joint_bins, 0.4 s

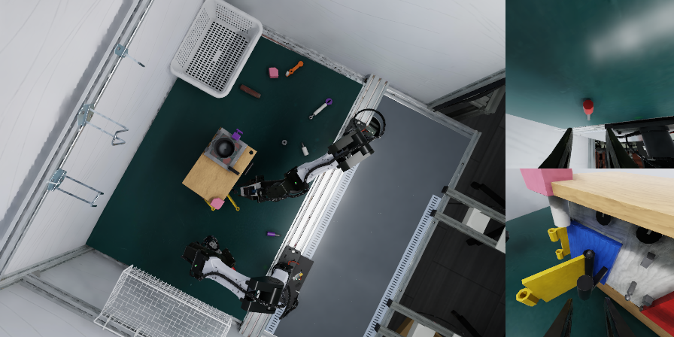R joints 60 108 53 30 25 9, 311 89 106, 78 50 -39, 55 -84 2, 34. L joints 9 104 68 -76 -15 31, 217 383 59, -39 20 -90, -46 -89 0, 37. Camera 286 43 1378, 2 -4 -100, -89 -46 0

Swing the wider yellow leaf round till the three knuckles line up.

150 131 147 64 170 119 0 128 128 127 128 127 128 102
